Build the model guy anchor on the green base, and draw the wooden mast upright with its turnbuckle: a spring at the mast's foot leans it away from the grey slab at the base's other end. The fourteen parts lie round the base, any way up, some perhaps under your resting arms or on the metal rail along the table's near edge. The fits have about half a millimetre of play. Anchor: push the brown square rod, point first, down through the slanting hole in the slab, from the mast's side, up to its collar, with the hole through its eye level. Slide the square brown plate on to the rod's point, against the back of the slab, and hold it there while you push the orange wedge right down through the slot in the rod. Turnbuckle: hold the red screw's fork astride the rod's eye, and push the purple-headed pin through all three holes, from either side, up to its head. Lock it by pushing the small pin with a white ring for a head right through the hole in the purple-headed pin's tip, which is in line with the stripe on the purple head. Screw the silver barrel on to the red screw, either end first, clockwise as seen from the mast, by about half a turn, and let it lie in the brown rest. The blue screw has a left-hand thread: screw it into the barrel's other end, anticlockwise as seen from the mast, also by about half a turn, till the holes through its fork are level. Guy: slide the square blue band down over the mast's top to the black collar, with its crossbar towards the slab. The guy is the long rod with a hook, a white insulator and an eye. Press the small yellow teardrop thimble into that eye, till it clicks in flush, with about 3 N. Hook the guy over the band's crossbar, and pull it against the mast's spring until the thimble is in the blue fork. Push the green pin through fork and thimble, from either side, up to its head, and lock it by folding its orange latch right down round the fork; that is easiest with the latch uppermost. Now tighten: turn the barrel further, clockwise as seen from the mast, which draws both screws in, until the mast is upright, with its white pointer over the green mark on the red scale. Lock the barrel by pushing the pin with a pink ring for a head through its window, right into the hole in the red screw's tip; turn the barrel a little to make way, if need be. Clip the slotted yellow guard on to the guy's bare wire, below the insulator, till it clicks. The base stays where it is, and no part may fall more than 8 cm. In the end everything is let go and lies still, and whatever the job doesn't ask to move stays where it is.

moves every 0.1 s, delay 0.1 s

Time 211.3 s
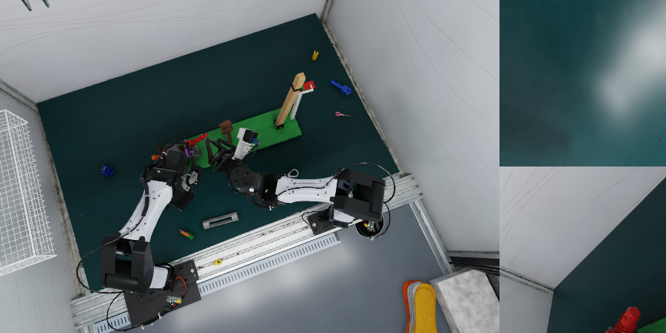C576 R469722327440512579549584524052 L439764289495600497583503444005

L496493489500473499495
L496495490500471498495
L497497490500470498495
L499498490500469497495
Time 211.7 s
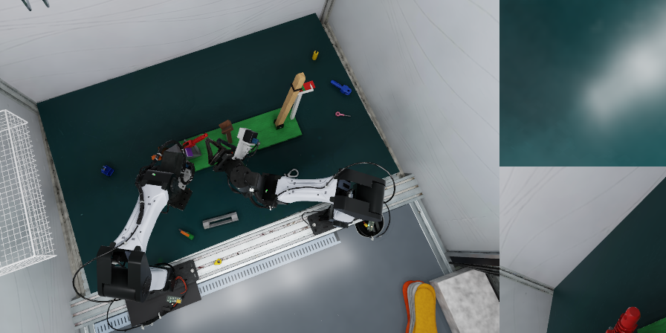C576 R469722327440512579549584524052 L437761288495600499593504465005

L499498491500469497495
L499498492499469497495
L499498493499469497495
L499499494499469497495
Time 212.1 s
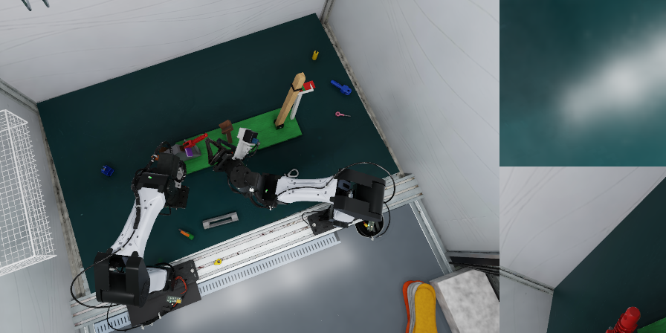C576 R469722327440512579549584524052 L436759288497600500600502492005

L499499495499468497495
L499499496499468497495
L499499496498468497495
L499499497498469497495
